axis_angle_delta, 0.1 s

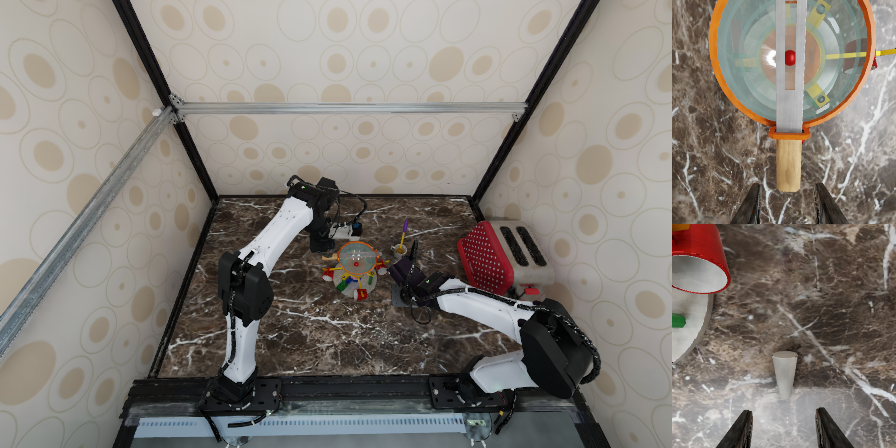R 258 -162 61, 40 -1 -92, -3 -100 0, 43. L 352 74 185, 3 -23 -97, -100 -5 -2, 33. Camera -120 66 885, 63 -2 -77, -2 -100 1

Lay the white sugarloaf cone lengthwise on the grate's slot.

right position: 1.0 0.1 -1.3; rotation: 0.54 -0.64 0.54 1.1; gripper: 4.2
left position: 0.0 0.0 0.0; gripper: 3.4
